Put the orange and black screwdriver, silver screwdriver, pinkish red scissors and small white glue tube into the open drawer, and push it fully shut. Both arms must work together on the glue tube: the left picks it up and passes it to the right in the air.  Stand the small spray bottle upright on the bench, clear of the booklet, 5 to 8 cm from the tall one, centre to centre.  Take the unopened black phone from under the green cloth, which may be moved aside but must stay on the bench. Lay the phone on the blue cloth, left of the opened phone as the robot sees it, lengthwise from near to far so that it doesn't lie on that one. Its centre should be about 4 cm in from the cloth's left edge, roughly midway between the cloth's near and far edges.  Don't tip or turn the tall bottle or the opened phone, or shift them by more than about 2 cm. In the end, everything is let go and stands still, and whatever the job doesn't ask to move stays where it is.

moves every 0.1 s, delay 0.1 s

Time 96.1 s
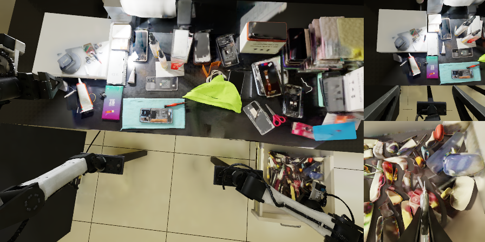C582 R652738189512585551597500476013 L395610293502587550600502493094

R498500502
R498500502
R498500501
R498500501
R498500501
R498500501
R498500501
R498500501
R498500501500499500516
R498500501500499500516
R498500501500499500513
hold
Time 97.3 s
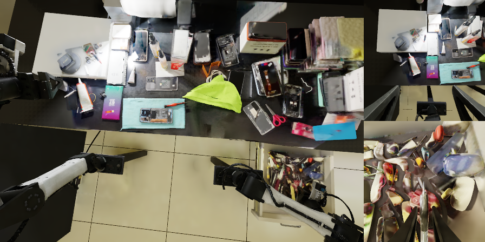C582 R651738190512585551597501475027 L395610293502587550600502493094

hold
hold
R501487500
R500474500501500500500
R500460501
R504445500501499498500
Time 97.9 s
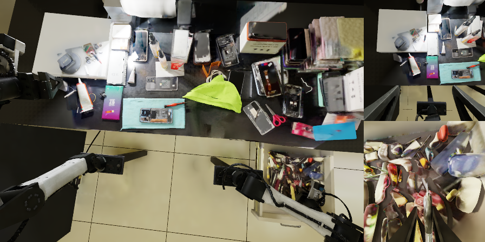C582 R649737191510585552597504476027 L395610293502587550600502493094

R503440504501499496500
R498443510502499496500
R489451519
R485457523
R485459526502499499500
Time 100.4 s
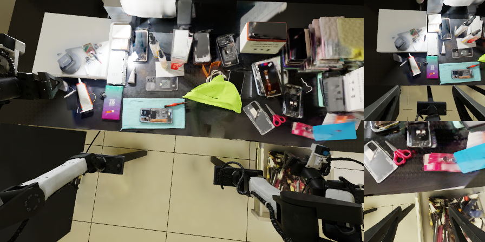C582 R610678241508579561598505481085 L395610293502587550600502493094

R493488536502505494500
R495490536502505494500
R496490536502506493500
R498489536502507492500
R499488536502507492500
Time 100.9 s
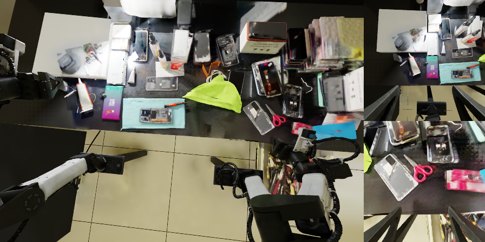C582 R598677256504578563598508484085 L395610293502587550600502493094

R501487538503508491500
R502486539503509491500
R502486540504509491500
R503484541505509490500
R503483542506510490500
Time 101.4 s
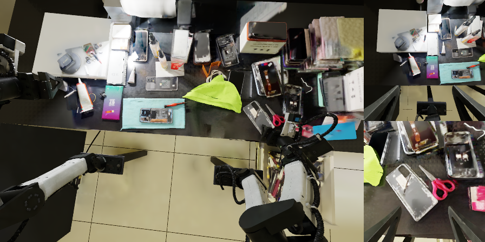C582 R588677270502579561599508486085 L395610293502587550600502493094

R502482544507510490500
R502481545508510491500
R502482547508510491500
R503480549509510491500
R503475554511510491500
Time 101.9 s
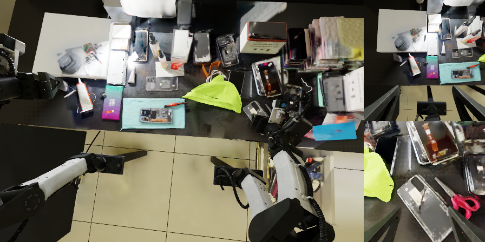C582 R578679281503581559599507486085 L395610293502587550600502493094

R505468559514510490500
R504466562515510490500
R502467562515509491500
R499467562515509492500
R498467562515509492500
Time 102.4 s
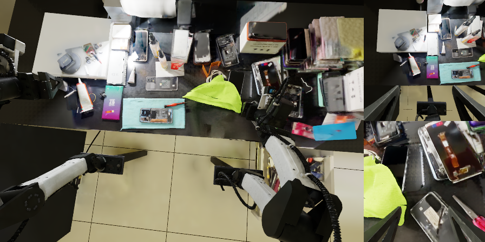C582 R570679295505581558599504486085 L395610293502587550600502493094

R496467563516509493500
R495467563516508493500
R494467562516508494500
R492467562516508494500
R491467562516508495500
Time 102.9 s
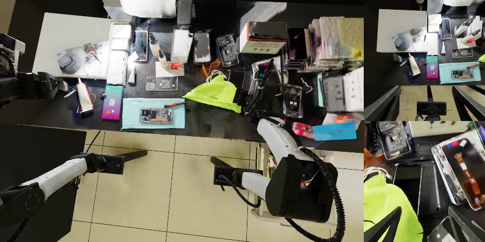C582 R562678310508580560599502485085 L395610293502587550600502493094

R497469550515508495500
R498473546515507495500
R499477543515507496500
R496479545515506496500
R498476541515506496500
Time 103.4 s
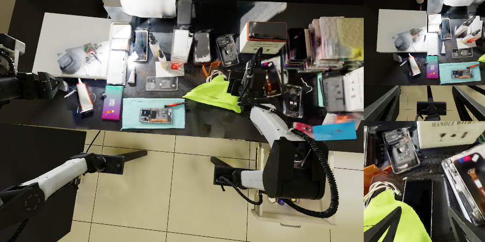C582 R557679320510579561599500484085 L395610293502587550600502493094

R502477536515506496500
R505479533515506497500
R505482531515506497500
R505482530515506497500
R504481530515506497500
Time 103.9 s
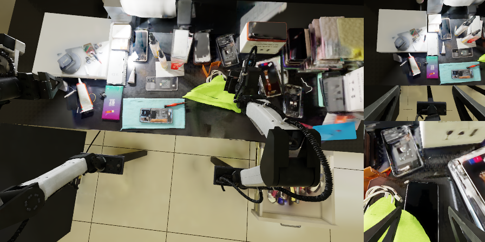C582 R556682323510579561599500484085 L395610293502587550600502493094

R504481529515505496500
R504483528514505496500
R504482527514505497500
R504480525513505497500
R504478524513505497500
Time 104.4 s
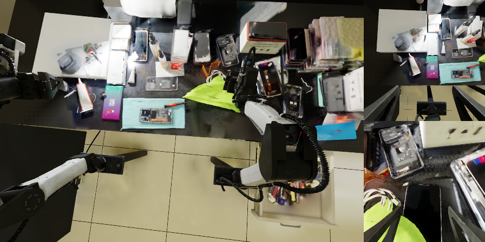C582 R555684325511578562599500483085 L395610293502587550600502493094

R504477524513505497500
R504477524513505497500
R505478523513505497500
R504479522512504497500
R504481519510503498500
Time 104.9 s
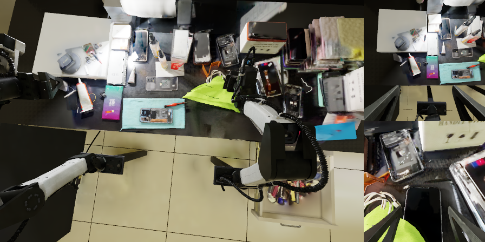C582 R556683327513575564598499481085 L395610293502587550600502493094

R503484515508502498500
R501490509505501499500
R500496503
hold
hold
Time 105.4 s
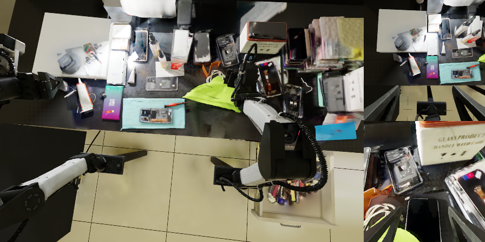C582 R557678332516570570598499479085 L395610293502587550600502493094

hold
hold
R500502499
R500502499
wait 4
R499508499
R499514499
R498517500
R498513499
R498509499
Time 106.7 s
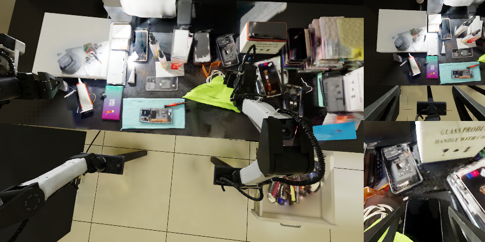C582 R557682332516570569598499479085 L395610293502587550600502493094

R498508498501501500500
R498511498
R498514496
R499515495
R500512495
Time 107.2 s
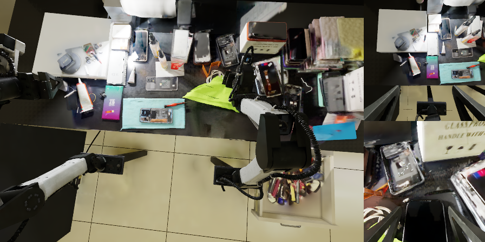C582 R556684333516569570598499479085 L395610293502587550600502493094

R501510494
R501508493
R501507493
R501507492
R501508492
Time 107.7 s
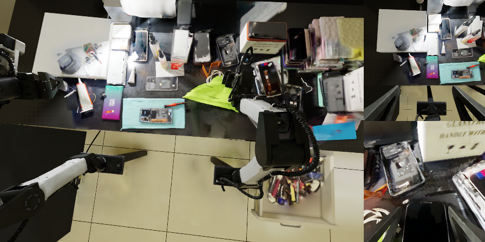C582 R556685334516569571598499479085 L395610293502587550600502493094

R501507493
R501504496
R500503497
R500503497
R500503497
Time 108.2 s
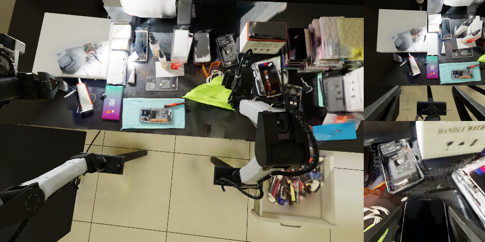C582 R556686332517569571597499478085 L395610293502587550600502493094

R500503497
R500503497
R500503498
R500503498
R500503498
R500503498
R500503498
R500503498498500500460
R500503498498500500460
R501503498498500500460
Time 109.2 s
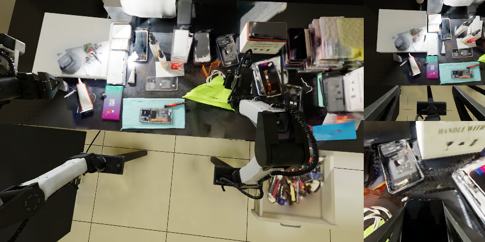C582 R556686332517569571597499477070 L395610293502587550600502493094

R501503498498500500460
R501503498498500500460
R501489499504500499490
R501476499510500497490
R502462502517500496490
R502448508524500494490
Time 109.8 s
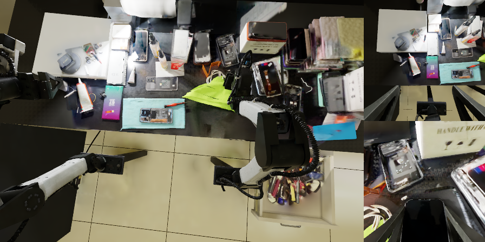C582 R556686331517568571597499477070 L395610293502587550600502493094

R503436520531499493490
R503425530537499492490
R503429530533499493490
R503422534537499494490
R501430530532499495490
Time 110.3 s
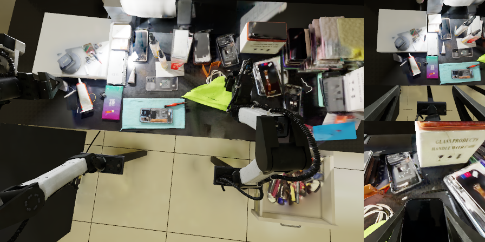C582 R557680331521555581597496477070 L395610293502587550600502493094

R502426530536499495490
R503424530535500495490
R504419530535500495490
R504425526530500496490
R503431522526500497490
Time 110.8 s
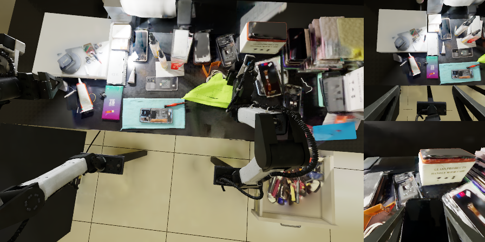C582 R558670337522537590597496478070 L395610293502587550600502493094

R504423524527500497490
R504427523526500498490
R504430522525500498490
R503420523527500498490
R503425520526500498490
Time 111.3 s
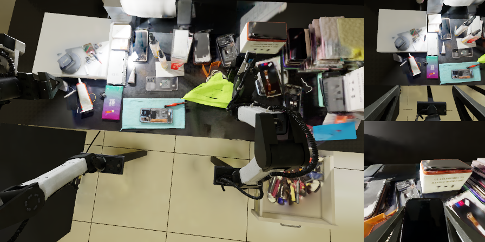C582 R557665340522531592597495478070 L395610293502587550600502493094

R503427519525500498490
R503433515523500499490
R503436514522500499490
R503436514522500499490
R503436514522500499490
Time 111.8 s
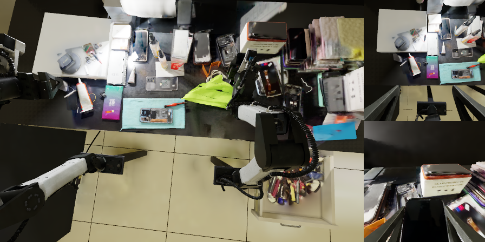C582 R557662341522528593598495478070 L395610293502587550600502493094

R503440512521500499490
R503448507518500500490
R503459504515500500490
R501472502511500500490
R499484502507499500490
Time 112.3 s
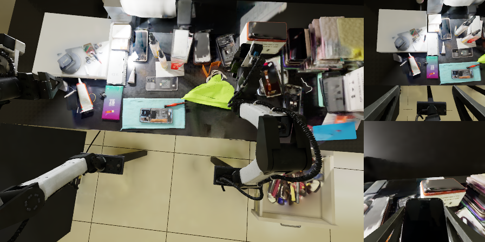C582 R558649345523514596597497477070 L395610293502587550600502493094

R499494501503499500490
hold
hold
R499502500
R499503500
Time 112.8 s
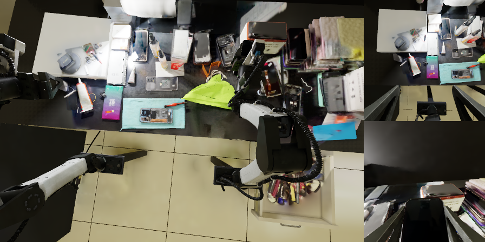C582 R558646345523509597597498477070 L395610293502587550600502493094

R499502500
R499502500
R499502500
R500502500
R499502500
R499502500
R488505493496499501490
R477507487494499502490
R467511480491498502490
R459518474487498503490
R459528471483499503490
R464535470481501503490
R467537468481502503490
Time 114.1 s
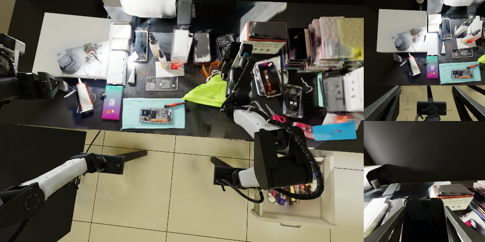C582 R544641340516512598599498484070 L395610293502587550600502493094

R468539467480503502490
R468538467480503502490
R469537467481503501490
R470536468481503501490
R471534468481504500490
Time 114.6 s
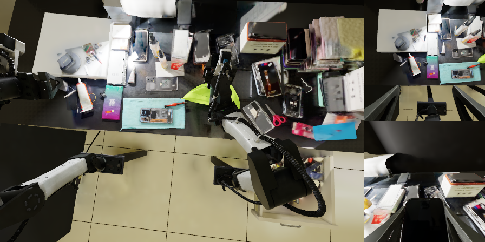C582 R526646332510527596599500489070 L395610293502587550600502493094

R470531470482504500490
R470526472483504500490
R469521475485504500490
R470520475485505499490
R471522475486505498490
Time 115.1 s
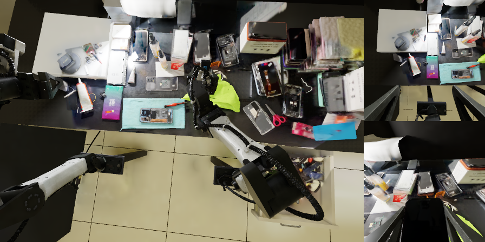C582 R509652323505542591600501494070 L395610293502587550600502493094

R471525474486505497490
R472531474487505496490
R472537475487505494490
R473540476488505492490
R473538477489505492490
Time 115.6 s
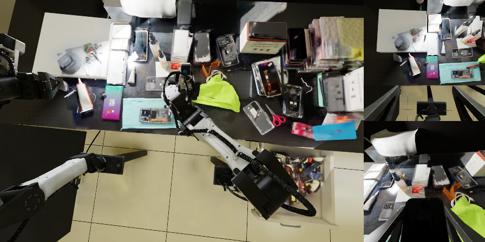C582 R491652317500549587600505497070 L395610293502587550600502493094

R473535478490505492490
R473532479491505492490
R473533480492505491490
R474534480492505490490
R475535480492505490490
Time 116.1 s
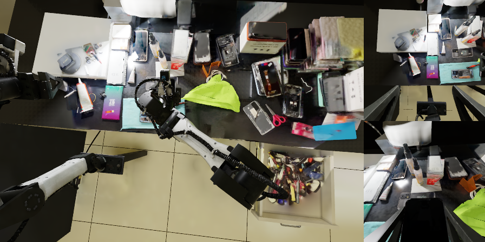C582 R473656312497554584600507500070 L395610293502587550600502493094

R476535480492505489490
R477534480492505489490
R477535480492505488490
R477536480493504488490
R478537479493504487490
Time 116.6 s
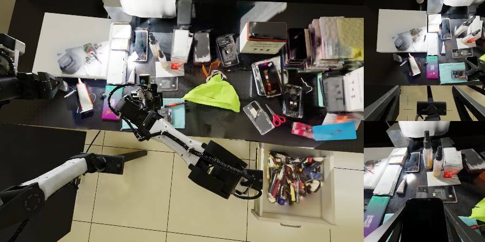C582 R454659308494558581600509501070 L395610293502587550600502493094

R479537479493504486490
R479537479493504486490
R480537480494504486490
R481539479494503485490
R485545480494503484490
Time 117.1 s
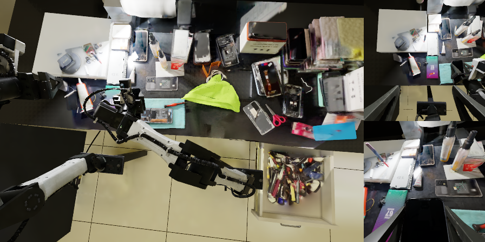C582 R436662304490562578599511503070 L395610293502587550600502493094

R490549482494503484490
R503548484494504483490
R510550487494504484490
R513549488495504484490
R511548489495503486490
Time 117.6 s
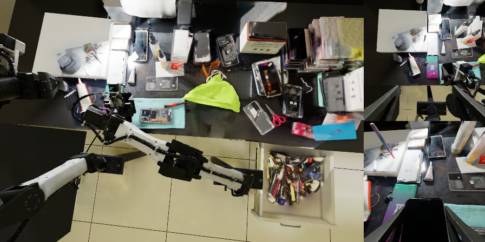C582 R426668302491565576600509503070 L395610293502587550600502493094

R512544489496503486490
R513543488496503486490
R513541488496502487490
R513541488496502487490
R514542487496502487490
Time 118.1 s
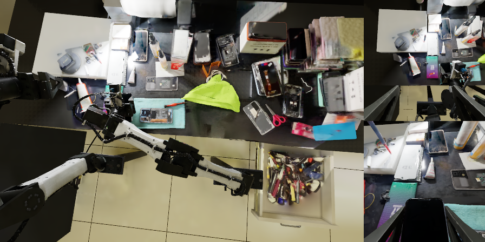C582 R424673303493566575600508502070 L395610293502587550600502493094

R513543488496502487490
R514543488496502487490
R513541488496502488490
R515538488496502488490
R515534488497502488490
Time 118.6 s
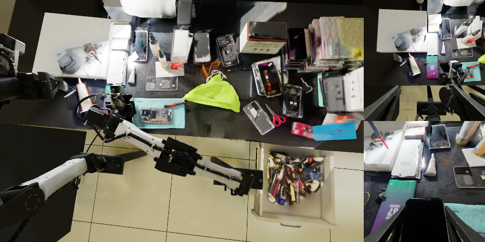C582 R424677302493567574600507503070 L395610293502587550600502493094

R515532488497502488490
R515532489497502488490
R515532489497502488490
R515532489497502488490
R516530489497502488490
R514520491499502490490
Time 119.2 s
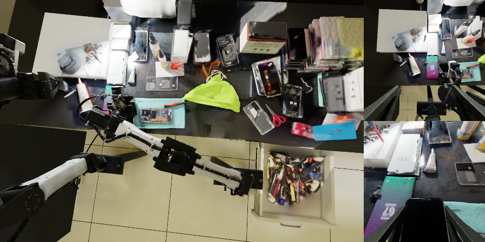C582 R424682301495569572600505502070 L395610293502587550600502493094

R511507495500502493490
R509502499500502496490
R507501501500501497490
R504501502
R503501502
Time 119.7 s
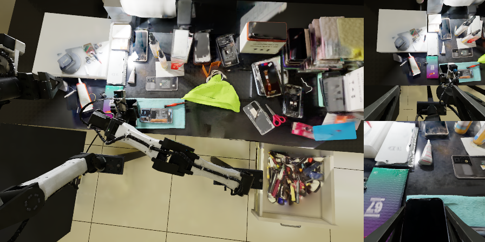C582 R427685299500570572600499501070 L395610293502587550600502493094

R502501502
R502501502
R502501502
R502501501
hold
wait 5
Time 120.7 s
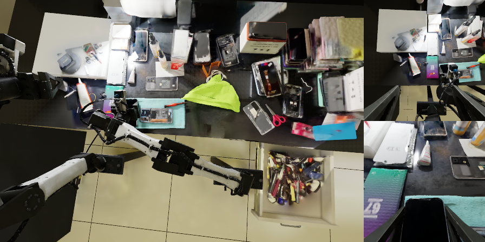C582 R427685299501569572600498500070 L395610293502587550600502493094

R499501499
hold
R499501498
R499501498499499500514
R499501499499499500512
R499501499499499500510
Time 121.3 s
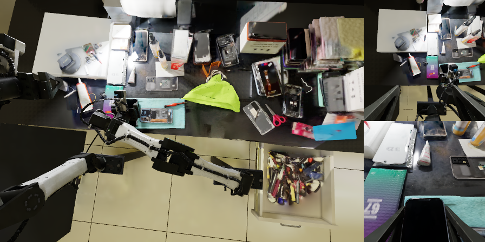C582 R427685299502569573600497500075 L395610293502587550600502493094

R498500499
R498500498
R498500499
R498489494
R498477490500499500500
R499464485
R499451482502500501500
R503444482502497502500
R505441486503495504500
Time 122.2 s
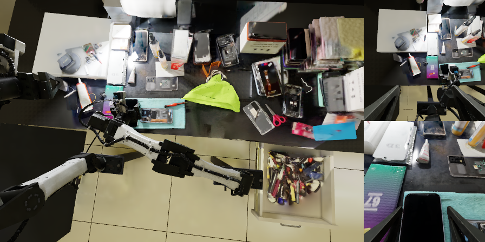C582 R428683296503570571600494502081 L395610293502587550600502493094

R512450493500489505500
R511462500498483506500
R509474505497478506500
R506479511497476508500
R505478515497475508500
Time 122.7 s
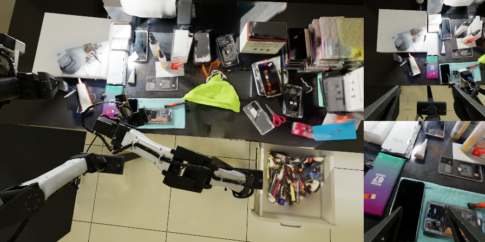C582 R438675289494577564597490521081 L395610293502587550600502493094

R503476514497474508500
R501473512497473508500
R501473509497473508500
R503475508497472506460
R505477507497472505460
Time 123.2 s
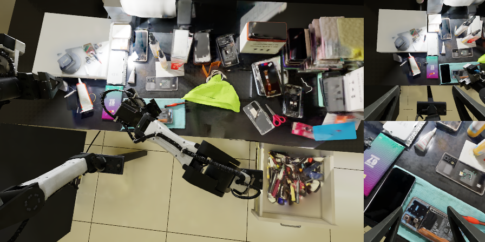C582 R448675290478584549586494550071 L395610293502587550600502493094

R506478507498472504471
R507479506498472503490
R509480505498471502495
R512481503498471501500
R517484501497471498500
